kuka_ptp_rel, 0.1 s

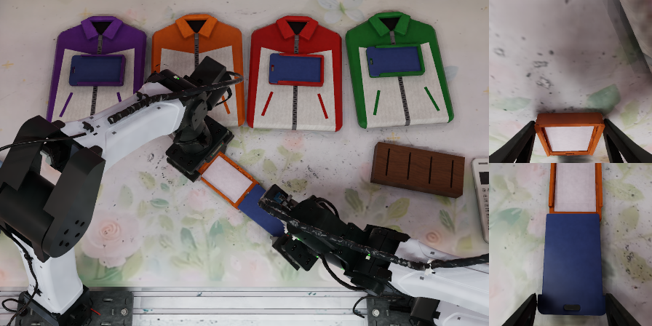R joints 61 72 22 -6 5 8, 150 -68 32, 36 45 -82, 77 -63 0, 66. L joints -34 115 75 -51 12 -84, 274 79 19, -13 -16 -98, 77 -64 0, 66. Camera 1 -2 872, 30 1 -95, 0 -100 -1

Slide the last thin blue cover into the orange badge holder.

R: PTP_REL {A1 -0.59, A2 1.27, A3 0.05, A4 1.02, A5 -0.33, A6 -0.44}
R: GRIP(63.2)
L: GRIP(56.1)
